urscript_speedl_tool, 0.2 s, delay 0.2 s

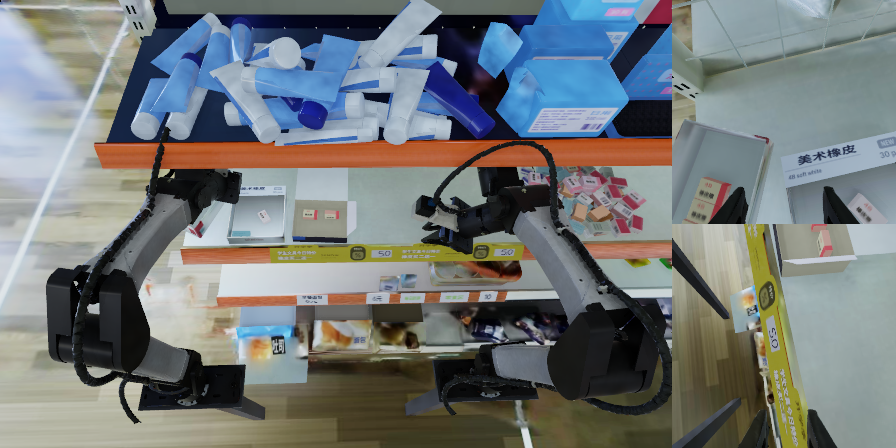R 205 715 384, -60 78 18, 17 -9 98, 27. L -236 718 522, 6 73 68, 98 8 -17, 49. Camera 824, 1 87 49, 100 -1 0

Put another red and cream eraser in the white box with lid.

speedl(in_tool([0.000, 0.000, 0.000, 0.00, 0.00, 0.00]), a=5) # right
rq_move(180) # right
speedl(in_tool([-0.051, -0.108, 0.032, -0.04, -0.27, 0.04]), a=5) # left
rq_move(121) # left
